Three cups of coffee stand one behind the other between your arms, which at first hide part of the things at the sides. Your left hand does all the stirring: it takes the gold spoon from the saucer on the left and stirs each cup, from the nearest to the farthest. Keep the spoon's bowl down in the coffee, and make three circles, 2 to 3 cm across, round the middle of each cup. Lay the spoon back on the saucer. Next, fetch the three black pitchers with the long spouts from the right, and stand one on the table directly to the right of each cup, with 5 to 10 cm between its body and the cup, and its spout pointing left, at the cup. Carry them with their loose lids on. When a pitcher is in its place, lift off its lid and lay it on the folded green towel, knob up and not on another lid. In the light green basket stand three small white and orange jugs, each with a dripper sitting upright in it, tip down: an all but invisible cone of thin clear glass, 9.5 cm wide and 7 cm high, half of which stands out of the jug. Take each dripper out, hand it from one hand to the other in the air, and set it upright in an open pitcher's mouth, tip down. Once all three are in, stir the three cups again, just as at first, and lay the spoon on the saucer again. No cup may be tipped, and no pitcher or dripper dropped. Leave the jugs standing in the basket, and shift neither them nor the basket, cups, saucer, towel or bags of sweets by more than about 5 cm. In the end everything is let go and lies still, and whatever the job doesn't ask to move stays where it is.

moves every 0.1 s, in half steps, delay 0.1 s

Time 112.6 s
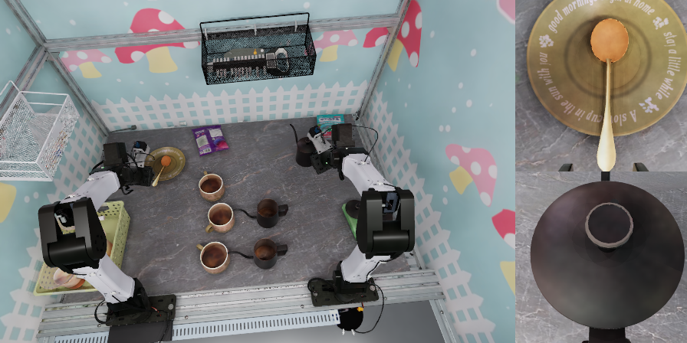C557 R546705397470578556585495552017 L397712388508583556598502483035

R396504464495426514490
R397506458493426514490
R397504456493426516490
R399502452491426515490
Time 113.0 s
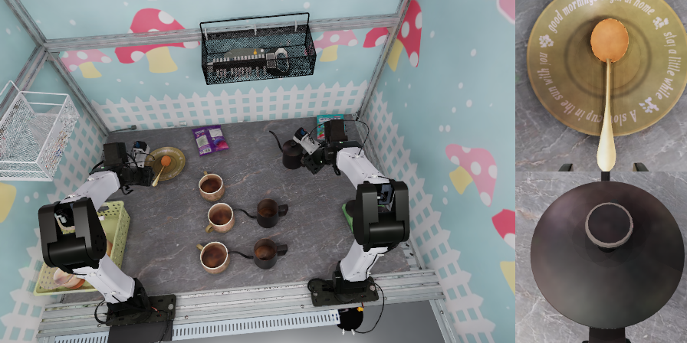C557 R537706396458578546569494572017 L397712388508583556598502483035

R399500450491426515490
R400502448489428517490
R400504442489428517490
R402504438487428517490
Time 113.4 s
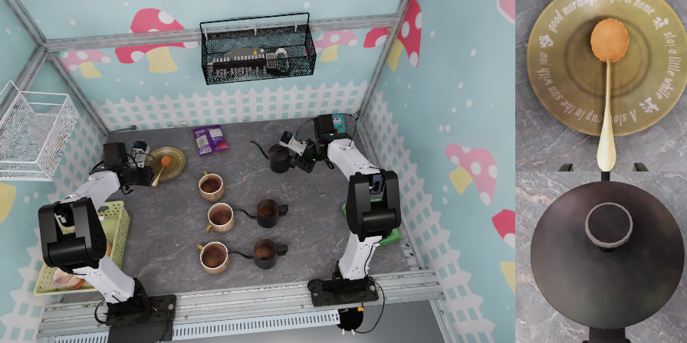C557 R526707396448580530541493591017 L397712388508583556598502483035

R404508437485428517490
R409510435483430519490
R427506436480448521490
R441514435478458520490
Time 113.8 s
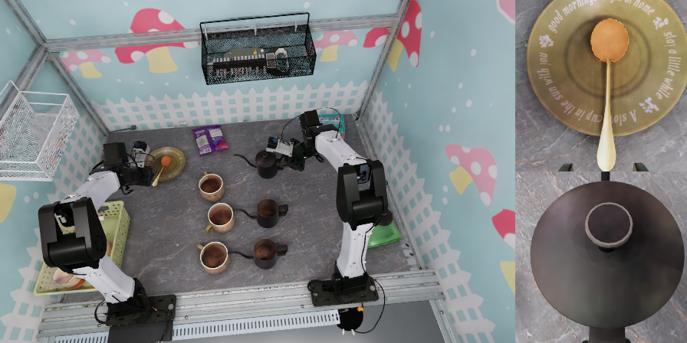C557 R517710395443581514513492599017 L397712388508583556598502483035

R451516438478466520490
R450516444480470521490
R452514446480472521490
R454506448480476521490
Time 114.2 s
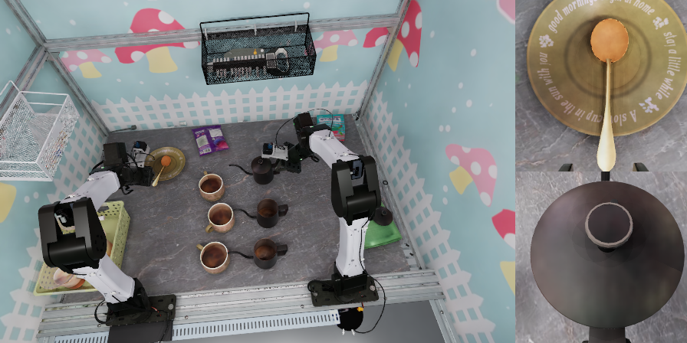C557 R514714393443582508504492600017 L397712388508583556598502483035

R459502453480482523490
R463502453478486522490
R464504451478488522490
R466508451478488522490
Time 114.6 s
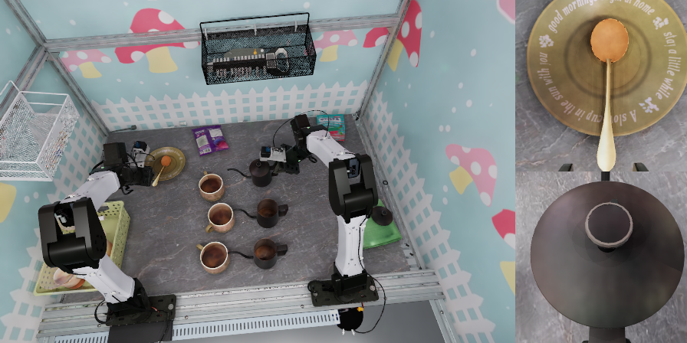C557 R513716393443582506499492600017 L397712388508583556598502483035

R466510451478488522490
R466508449476488522490
R466506445474490522490
R468504443474490520490
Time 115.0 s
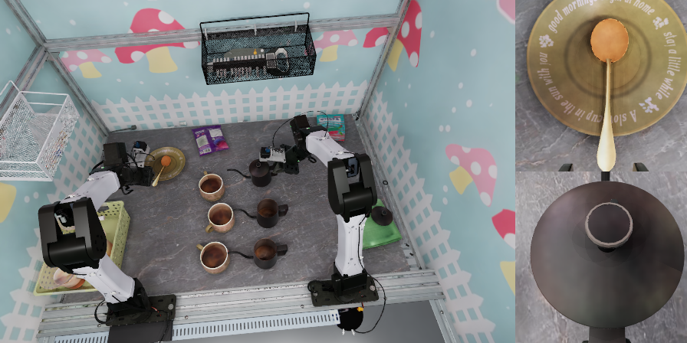C557 R513717394442582506498491600017 L397712388508583556598502483035

R468500443474490522490
R468498443474490522490
R468500443474490522490
R470500448476492520490
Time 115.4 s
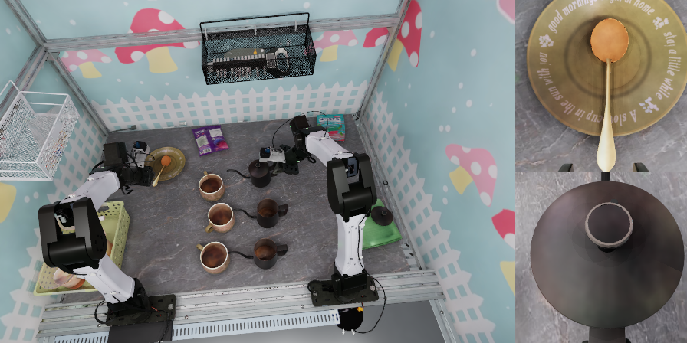C557 R512717393441581504496492600017 L397712388508583556598502483035

R475498456479494516490
R480494470485496515490
R485488485491498513490
R490488493495498510490
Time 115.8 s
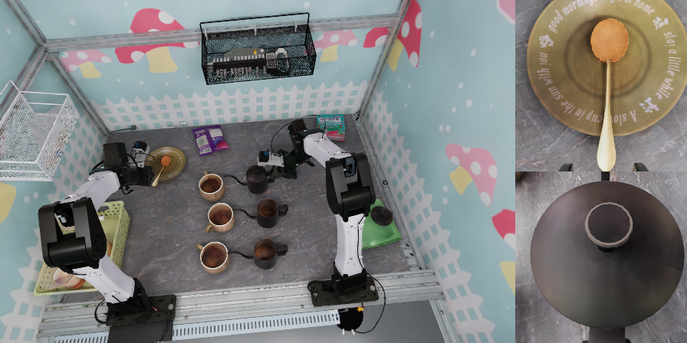C557 R509718387437578496494500600017 L397712388508583556598502483035

R494492498497500508490
R498494500
R500498504
R502500504
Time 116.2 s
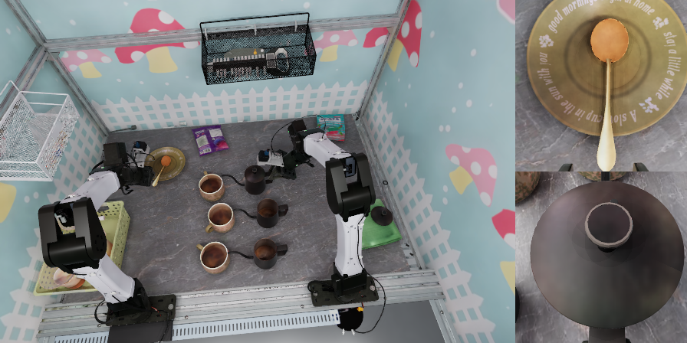C557 R508717386435575494494502600017 L397712388508583556598502483035

R504500504
R504500504
R502500504
hold
R502512502
R502524502
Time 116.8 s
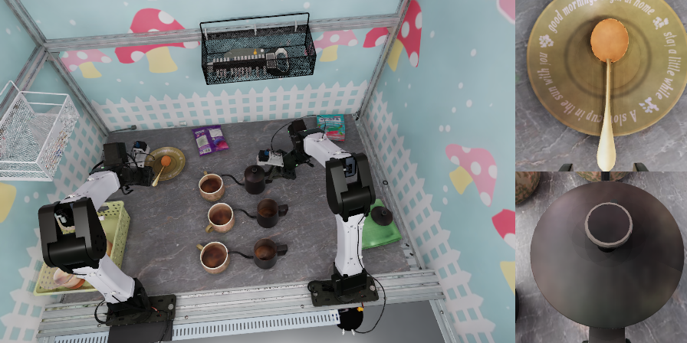C557 R508717387434575495494501600017 L397712388508583556598502483035

R502532502
R500534504
R500524504
R500512504
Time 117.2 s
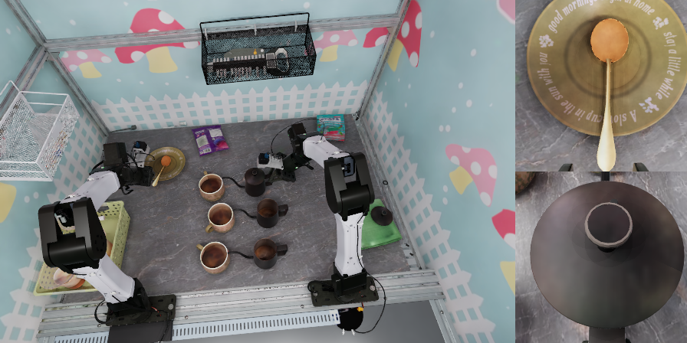C557 R508722386434575494494502600017 L397712388508583556598502483035

R502504504
R502504502
R502506500500500498520
R502506500500500498520
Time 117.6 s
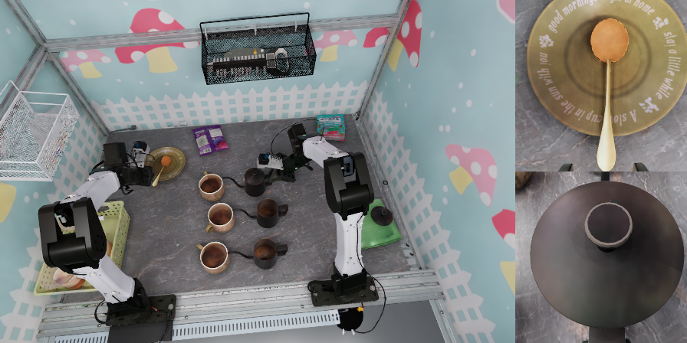C557 R508722387434575495493501600019 L397712388508583556598502483035

R502506500500500496517
R506508500
R508510499500500494500
R508510501500502494500
R508490499500502494500
R506472498500500494500
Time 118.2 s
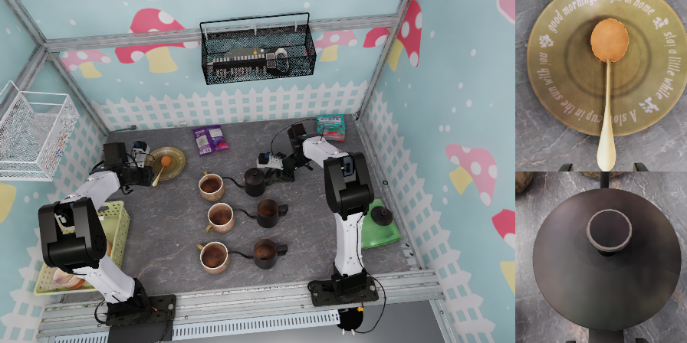C557 R507721387433574495493501600036 L397712388508583556598502483035

R496438496
R486404497
R466406495
R455422489
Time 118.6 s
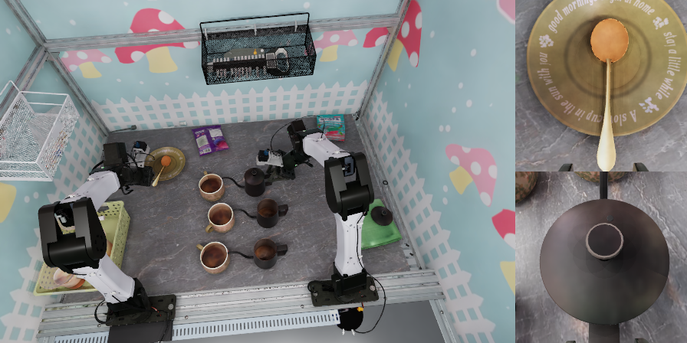C557 R506714388434575495494501600036 L397712388508583556598502483035

R451446484
R469466490
R478476498
R480484502
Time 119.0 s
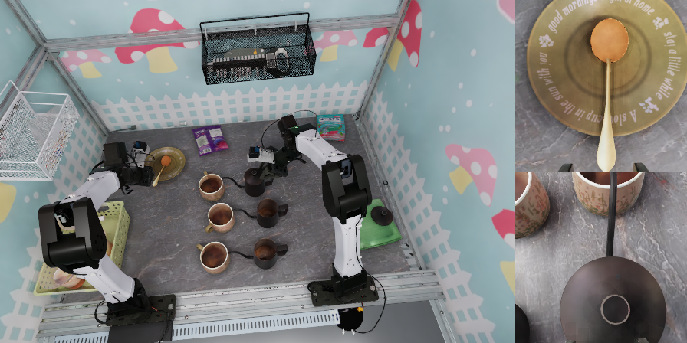C557 R500711385434575493492502600036 L397712388508583556598502483035

R478486502
R474488504
R477490506
R481494507
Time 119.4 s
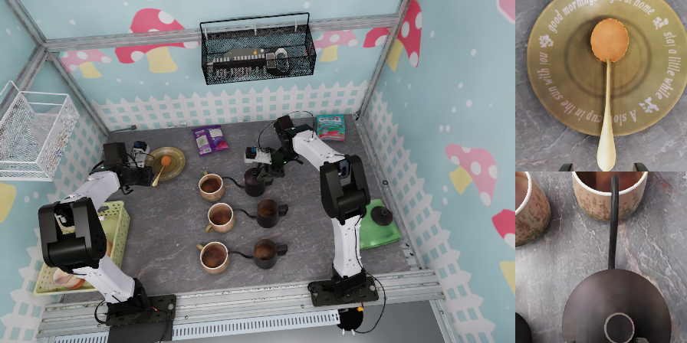C557 R497711384435575493493503600036 L397712388508583556598502483035

R483498507
R482504505
R486504503
R490504503
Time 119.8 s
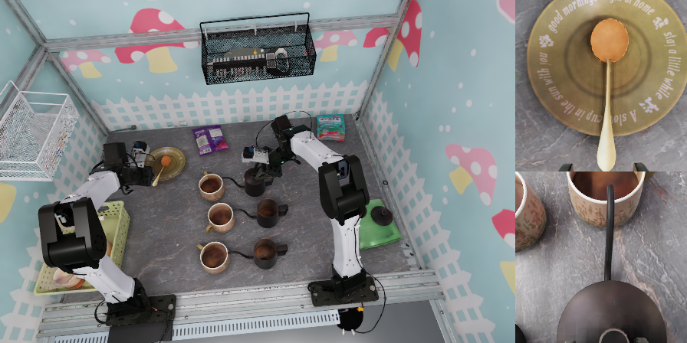C557 R495710385434575495493501600036 L397712388508583556598502483035

R496504502
R498504502
R496504502
R498504500
R498504500
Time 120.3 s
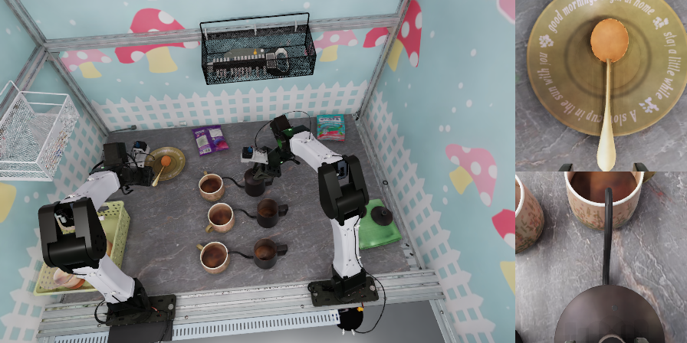C557 R495711385434575495493500600036 L397712388508583556598502483035

R498504500
hold
hold
hold
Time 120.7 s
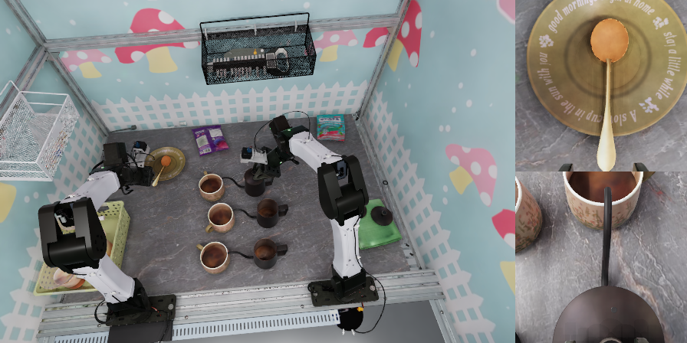C557 R495711386435576496494500600036 L397712388508583556598502483035

hold
R500500498498500500485
R500500500498500500485
R500500498498500500491
hold
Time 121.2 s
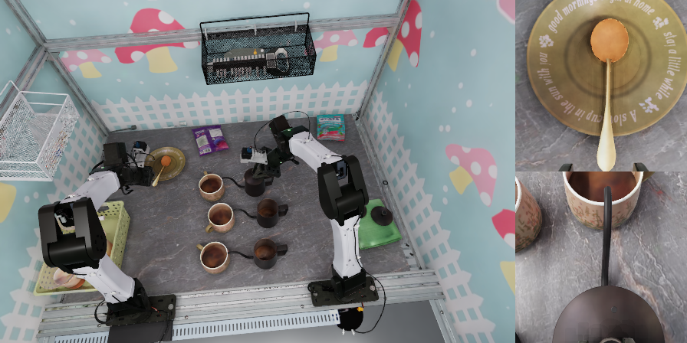C557 R495711385435576496494500600021 L397712388508583556598502483035

hold
hold
R500500500500500500480
R500500500500500500480
R500500500500500500486
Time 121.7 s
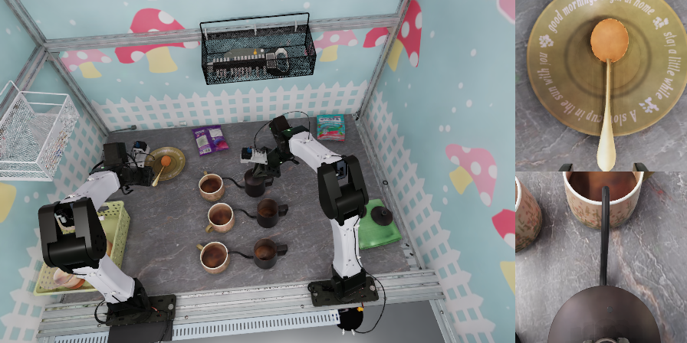C557 R495711385435576496494500600015 L397712388508583556598502483035

R498498500500500502486
R500498500500500500486
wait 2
R500484500
R500470500
R500456500
R498444502
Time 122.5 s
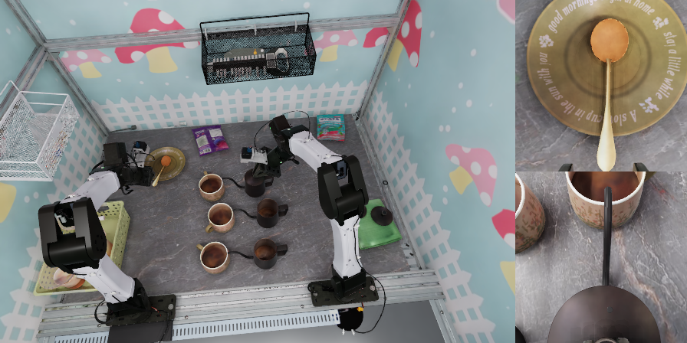C557 R495709385435576494494502600015 L397712388508583556598502483035

R498446502
R500452500
R500464498
R500472500
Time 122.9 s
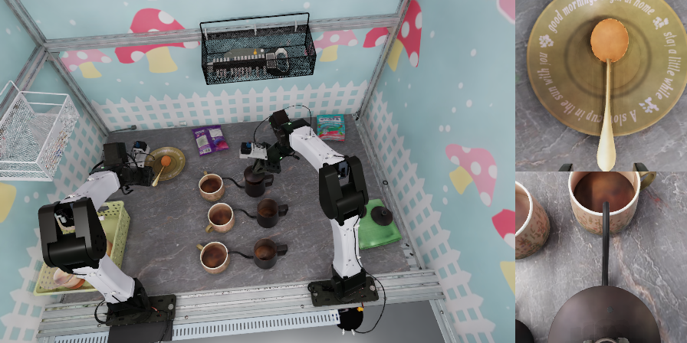C557 R495705385436576494494503600015 L397712388508583556598502483035

R498474502
R498474506506500504490
R497474508508500505490
R495474508508500505490
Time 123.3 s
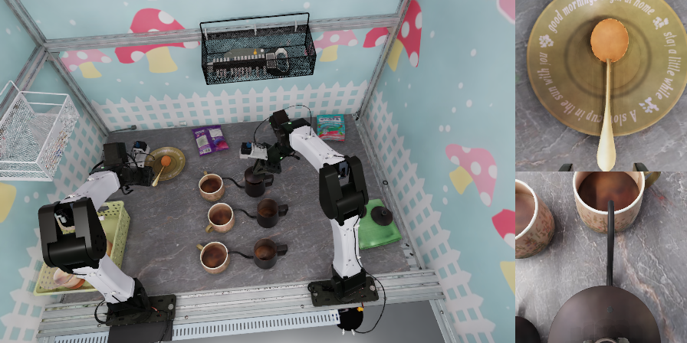C557 R495705384436577493494504600015 L397712388508583556598502483035

R498476506508500505490
R498478504506500504490
R498480504506500502490
R498482504506500502490
